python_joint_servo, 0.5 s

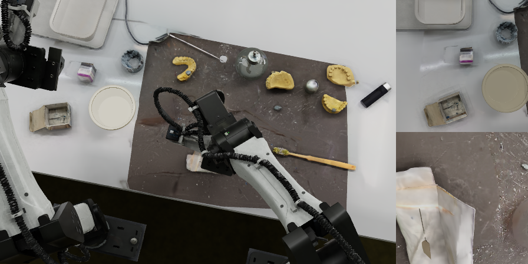R joints 44 93 59 -46 -1 -44, 224 -2 60, 12 13 -99, 99 -5 11, 9. L joints 34 81 102 -87 16 31, 261 339 310, 47 -1 -88, -2 -100 0, 94. Camera 4 -10 1101, 23 5 -97, 22 -98 0
right.servo_j([0.770, 1.627, 1.037, -0.810, -0.010, -0.764])
right.gripper.move(0.009)
left.servo_j([0.588, 1.416, 1.786, -1.520, 0.271, 0.545])
left.gripper.move(0.094)

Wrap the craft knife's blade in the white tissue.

right.servo_j([0.856, 1.436, 0.813, -0.637, 0.064, -0.774])
right.gripper.move(0.004)
